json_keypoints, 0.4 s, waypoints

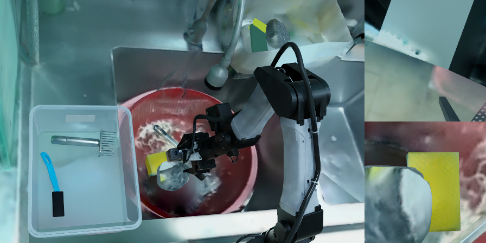R 311 -307 137, 25 30 -92, 96 -20 19, 69. L 270 478 621, 44 -2 -90, 1 -100 3, 92. Camera 75 193 1175, 28 -45 -85, -46 -84 29
{"right": {"points": [281.0, -342.8, 247.6, 268.2, -297.9, 128.4, 353.7, -316.0, 145.7]}, "left": {"points": [217.8, 480.1, 729.0, 270.7, 421.9, 622.5, 269.5, 533.5, 619.5]}}

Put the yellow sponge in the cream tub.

{"right": {"points": [315.5, -341.6, 213.6, 305.3, -290.0, 99.2, 379.7, -301.3, 113.0]}, "left": {"points": [217.8, 480.0, 729.2, 270.7, 421.7, 622.7, 269.7, 533.5, 619.8]}}
